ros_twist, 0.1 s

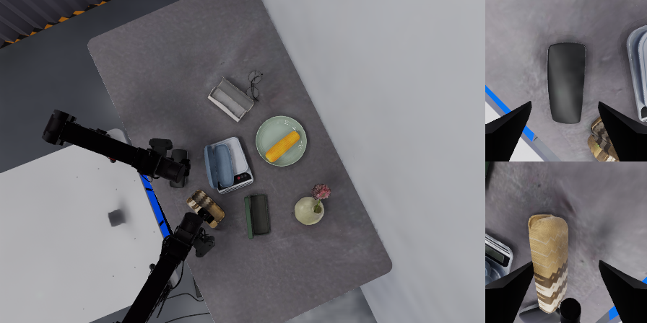R 234 -134 59, 24 12 -96, -89 -36 -27, 87. L 225 92 82, 6 -3 -100, 88 -46 7, 87. Camera 440 -56 1147, 3 6 -100, 92 -40 1

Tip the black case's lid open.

right_twist: {linear: {x: -0.026, y: -0.010, z: 0.010}, angular: {x: 0.02, y: 0.00, z: -0.03}}
right_gripper: {position: 0.087}
left_twist: {linear: {x: 0.000, y: 0.000, z: 0.000}, angular: {x: 0.00, y: 0.00, z: 0.00}}
left_gripper: {position: 0.087}
